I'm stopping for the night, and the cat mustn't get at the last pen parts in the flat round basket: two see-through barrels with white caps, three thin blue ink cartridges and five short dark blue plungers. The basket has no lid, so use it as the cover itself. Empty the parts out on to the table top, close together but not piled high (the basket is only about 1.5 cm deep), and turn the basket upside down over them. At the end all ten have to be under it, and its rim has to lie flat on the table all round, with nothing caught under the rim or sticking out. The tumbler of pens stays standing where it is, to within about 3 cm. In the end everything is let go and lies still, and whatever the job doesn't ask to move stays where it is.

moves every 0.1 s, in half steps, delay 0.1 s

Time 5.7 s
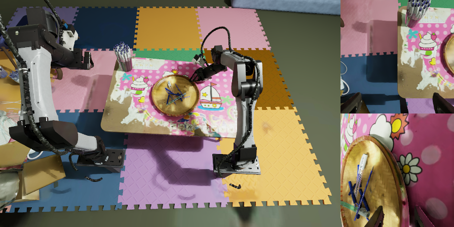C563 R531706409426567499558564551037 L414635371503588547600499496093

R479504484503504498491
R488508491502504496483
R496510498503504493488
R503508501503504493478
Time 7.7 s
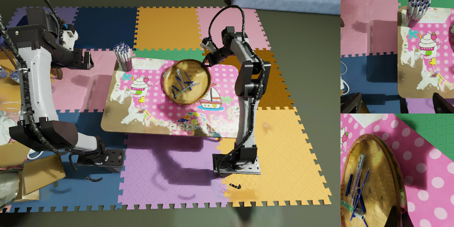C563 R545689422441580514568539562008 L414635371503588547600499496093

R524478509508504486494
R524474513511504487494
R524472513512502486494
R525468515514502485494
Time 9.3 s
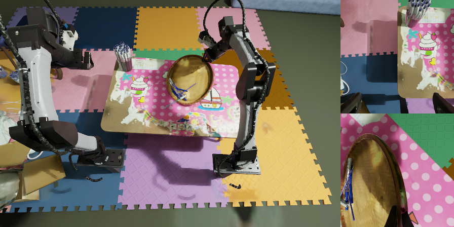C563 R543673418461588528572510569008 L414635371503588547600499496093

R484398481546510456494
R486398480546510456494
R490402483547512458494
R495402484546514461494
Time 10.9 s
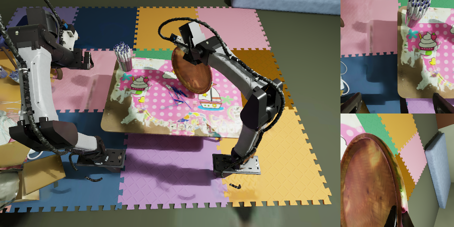C563 R527646407511561579542425552008 L414635371503588547600499496093

R528440504535518484493
R526440501533516489493
R521440497534516491493
R516440493533514492493
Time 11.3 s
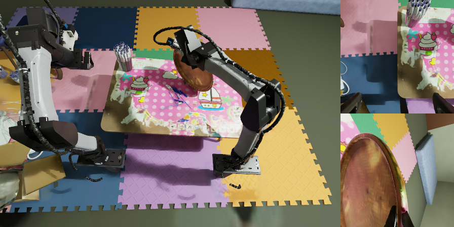C563 R527646406517554582535419547008 L414635371503588547600499496093

R515440494531514493493
R520440498528514497493
R526440501526516501493
R530438503525516504493
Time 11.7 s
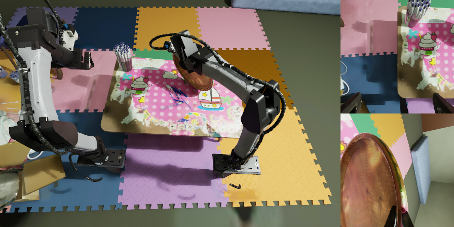C563 R525646405518551584531416544008 L414635371503588547600499496093

R530438503525516504493
R527440503525514506493
R527438503525514506493
R527438503525514506493
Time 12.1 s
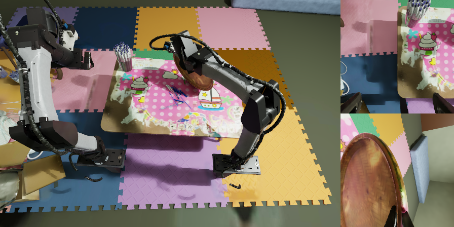C563 R525646405519550584530415544008 L414635371503588547600499496093

R527438503525514506493
R527438503525514506493
R527438503523514507493
R527438503523516507493
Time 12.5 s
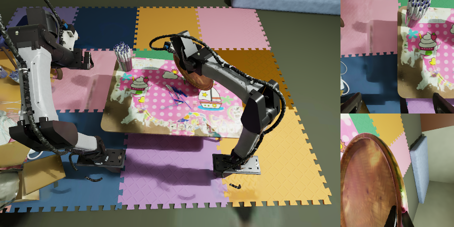C563 R525646405519550584530415544008 L414635371503588547600499496093

R526438501523516507493
R527438503523516507493
R527438503523516507493
R527438503523516507493
R527438503523516507493
R527438503523516507493
R524440502523514507493
R520446502521512508493
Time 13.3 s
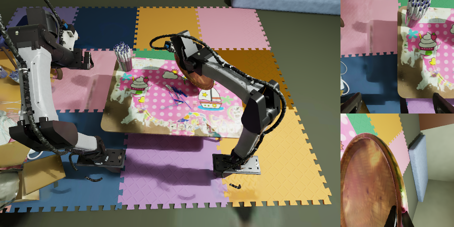C563 R527643405521547586532414540008 L414635371503588547600499496093

R513462502515508505493
R508484502508506502493
R507494503505504501493
R507496503
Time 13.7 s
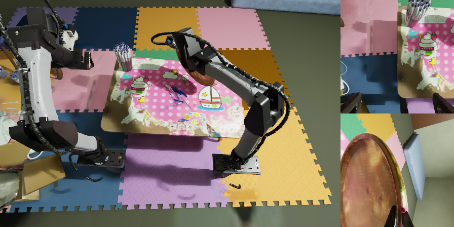C563 R528639405522543587534413535008 L414635371503588547600499496093

R504496502
R504496502
R505498501
R505498501
R491512489504502495493
R477528477506500490493
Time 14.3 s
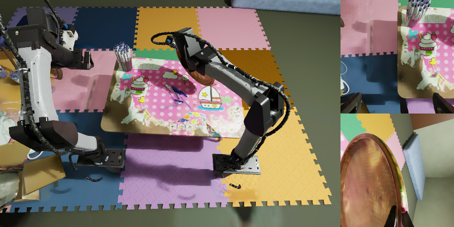C563 R527639405522543588534413534008 L414635371503588547600499496093

R462540460509498483493
R451542450511498479493
R456534449516500479493
R461526451520502479493
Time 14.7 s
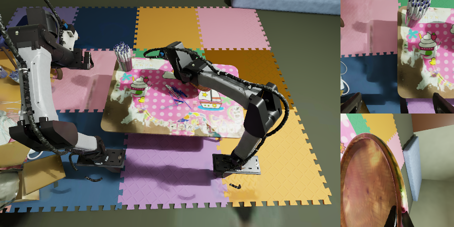C563 R519647397522539589524409534008 L414635371503588547600499496093

R464534451518502480493
R464544451516500479493
R460548449511500479514
R457550447507502480500
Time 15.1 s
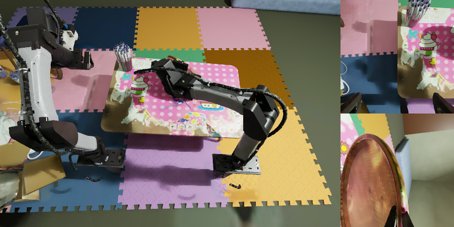C563 R512651389524528593516405525009 L414635371503588547600499496093

R448556445497502483521
R448568445489504486510
R463560457486504488506
R473564458484506489513
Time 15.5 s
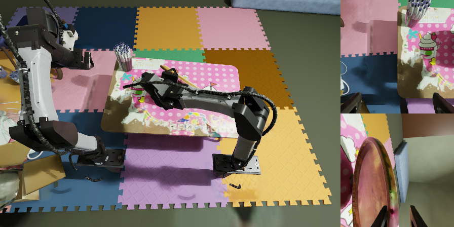C563 R501656380522529593513405527030 L414635371503588547600499496093

R476572456484506489512
R478574459485506486507
R477590458484504484510
R480594458481502483510
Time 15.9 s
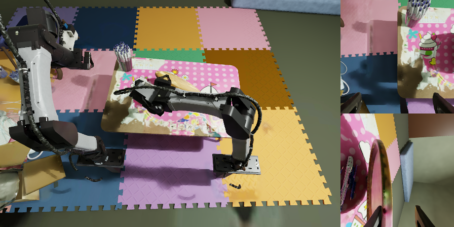C563 R495663374522534591514406532047 L414635371503588547600499496093

R483588464482502485505
R482596466480500486510
R482604469480500486510
R484600472481500488506
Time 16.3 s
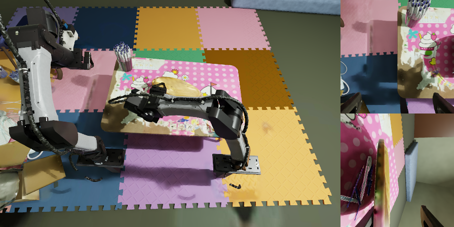C563 R491672369522539589512408537061 L414635371503588547600499496093

R488602477481500488510
R493594481483498487510
R497586483483498487505
R498582485485498486500
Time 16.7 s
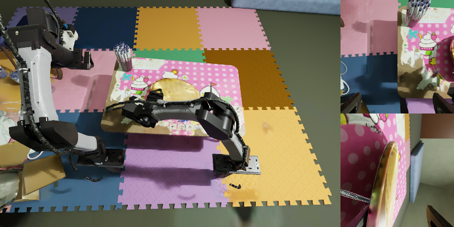C563 R488682367522544587512410542070 L414635371503588547600499496093

R501576486486498488500
R503572486487498487505
R507566489487500487505
R509566488489500486500
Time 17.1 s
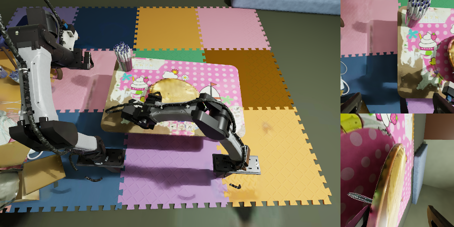C563 R486686366520547586513412545075 L414635371503588547600499496093

R511566487488498484500
R509564488488498484500
R512564488488498484500
R514562489489498481500
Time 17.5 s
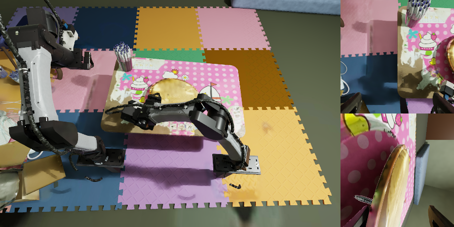C563 R485689366520548585514412546075 L414635371503588547600499496093

R516558488489498481500
R519552489490498480500
R519550489490498480500
R519548489490498480500
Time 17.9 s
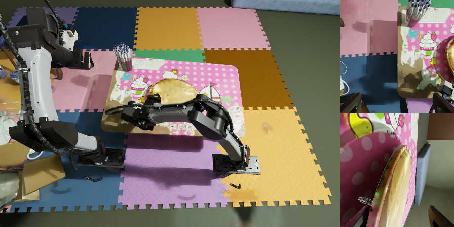C563 R485690366519549585514413547075 L414635371503588547600499496093

R519548489490498480500
R521548488490498480500
R521548488490498480500
R521548488490498480500
R521548488490498480500
R519546489490498480500
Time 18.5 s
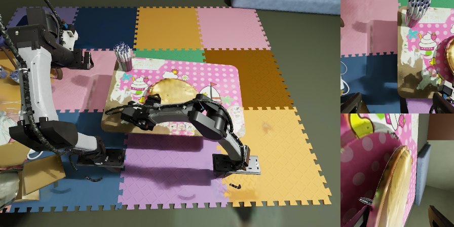C563 R485691366520549585514413547075 L414635371503588547600499496093

R517542490491498482500
R516534493493500484500
R515530494494500485500
R515530494494500485500
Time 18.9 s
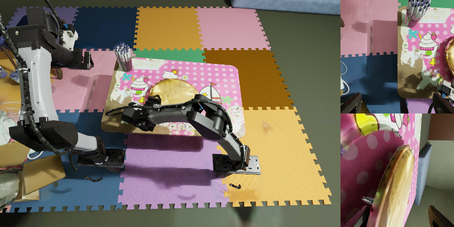C563 R485693365520549585512413548075 L414635371503588547600499496093

R515530494494500485500
R515528494494500485500
R515528494495500487500
R515528494495500487500
R513528495495500487500
R513528495495500487500
R513528495495500487500
R513526495495500487500
R513526495495500487500
R513524495496500489500
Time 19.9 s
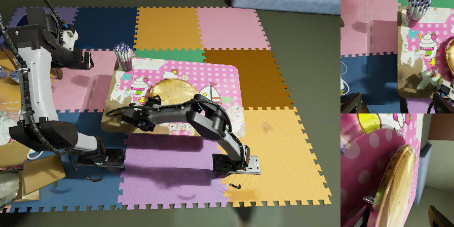C563 R486694365521550584511413549075 L414635371503588547600499496093

R510518494497500490500
R510516494497500490500
R511516496497500490500
R512520493498498492500
R512526493500498493500
R514530492500498493506
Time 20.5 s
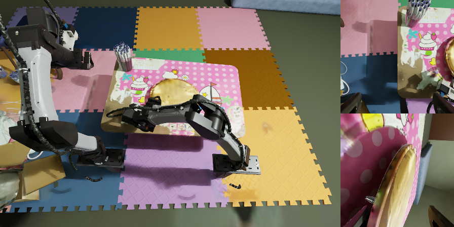C563 R486696365521550584510413549075 L414635371503588547600499496093

R512526493503498493506
R507520496493500497516
R502516499483500499514
R497516499467500503508
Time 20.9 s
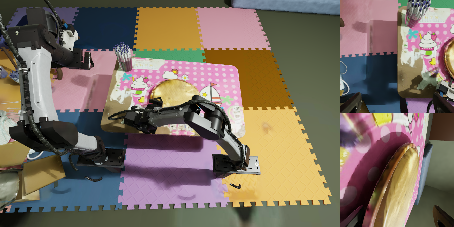C563 R487698364521551583510414550093 L414635371503588547600499496093

R492516498456500505500
R491516496449502507500
R491516493443502506500
R487514478448500503500
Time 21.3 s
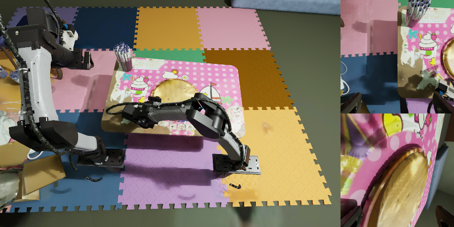C563 R483698364517568572517426566093 L414635371503588547600499496093

R485516463452498498500
R494490439479496489500
R503460424503498482500
R521430413523498480500
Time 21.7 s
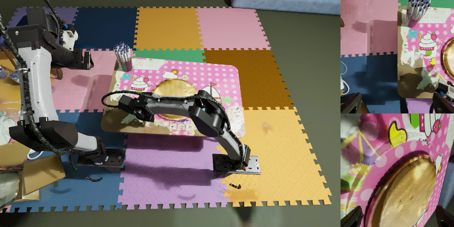C563 R480695359515576563517435574093 L414635371503588547600499496093

R531400419536500483500
R539414456532504488500
R538430489524508493500
R537456511513510495500
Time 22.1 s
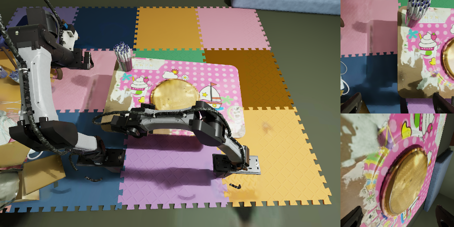C563 R479686347516567573511426566093 L414635371503588547600499496093

R530472515509508495500
R523476512507504496500
R518478510505504497500
R517478509505502497500
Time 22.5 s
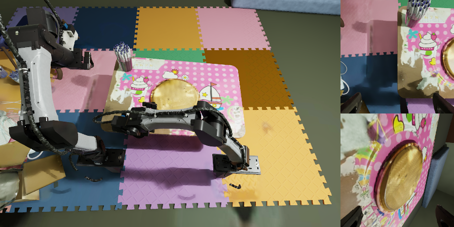C563 R481685347518565574511424564093 L414635371503588547600499496093

R517480509
R517480509
R517480509
R518480508
R518480508
R517480509
R517480509
R516480507
R517480509
R517480509
R517480509
R517480509
R516480507
R516482507
R514486503
R511490503
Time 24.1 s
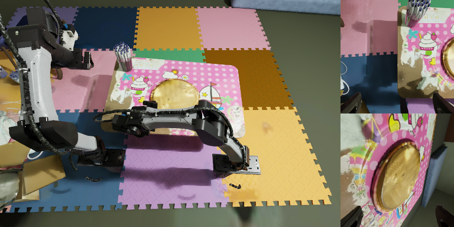C563 R482684348518564575512423563093 L414635371503588547600499496093

R510494501
R510494501
R510494501
R510494501
R510494501
R508494502
R508492502
R508492502
R508492502
R508492502
R508492502
R508492502
R507494500
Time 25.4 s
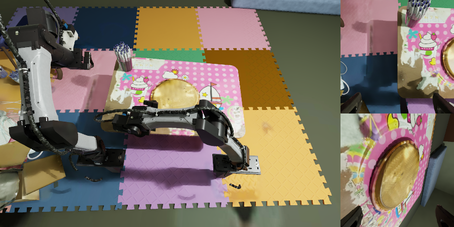C563 R482683348519564575511423563093 L414635371503588547600499496093

done
